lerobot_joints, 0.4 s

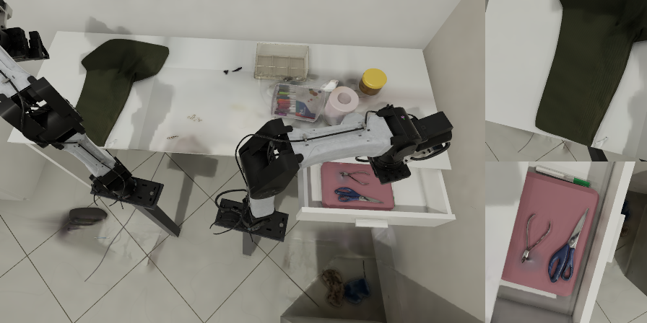R joints -62 87 80 -63 1 2, 160 -500 195, 15 -31 -94, -90 -44 0, 8. L joints 59 88 109 -89 14 31, 194 440 316, 39 18 -90, 42 -91 0, 95. Camera -199 -221 877, 40 10 -91, 24 -97 0
{"right_j1.pos": -61.6, "right_j2.pos": 86.8, "right_j3.pos": 79.7, "right_j4.pos": -62.8, "right_j5.pos": 0.7, "right_j6.pos": 2.1, "right_grip.pos": 9, "left_j1.pos": 58.8, "left_j2.pos": 88.1, "left_j3.pos": 108.6, "left_j4.pos": -89.3, "left_j5.pos": 13.8, "left_j6.pos": 31.1, "left_grip.pos": 100}

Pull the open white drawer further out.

{"right_j1.pos": -65.4, "right_j2.pos": 93.5, "right_j3.pos": 84.2, "right_j4.pos": -58.4, "right_j5.pos": 4.0, "right_j6.pos": 8.8, "right_grip.pos": 0, "left_j1.pos": 58.9, "left_j2.pos": 88.0, "left_j3.pos": 109.2, "left_j4.pos": -89.5, "left_j5.pos": 14.8, "left_j6.pos": 31.5, "left_grip.pos": 100}
